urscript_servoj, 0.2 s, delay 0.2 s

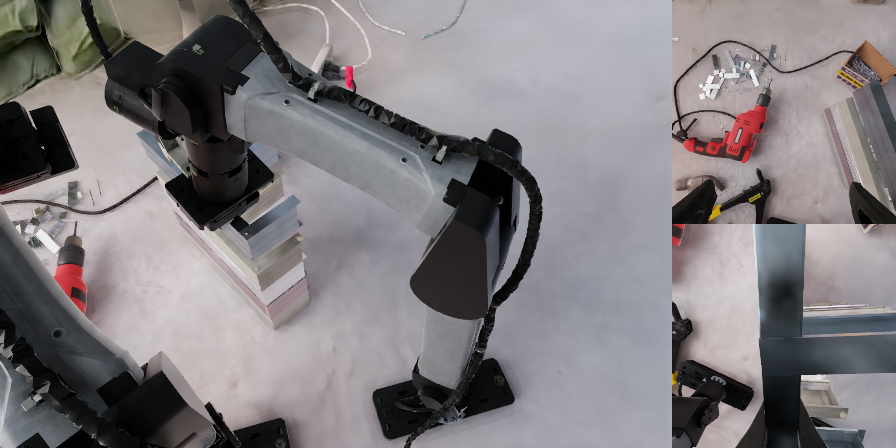R joints 48 98 107 -88 2 18, 231 78 247, 16 12 -98, 49 -87 -3, 14. L joints 26 78 110 -89 7 11, 254 265 362, 54 13 -83, 22 -98 -1, 93. Camera -123 31 712, 55 -15 -82, -26 -96 0
servoj([0.8354, 1.7070, 1.8648, -1.5343, 0.0388, 0.3152]) # right
rq_move(216) # right
servoj([0.4580, 1.3622, 1.9262, -1.5569, 0.1271, 0.1982]) # left
rq_move(0) # left

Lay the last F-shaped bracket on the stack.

servoj([0.8534, 1.6860, 1.8137, -1.4949, 0.0646, 0.3368]) # right
rq_move(255) # right
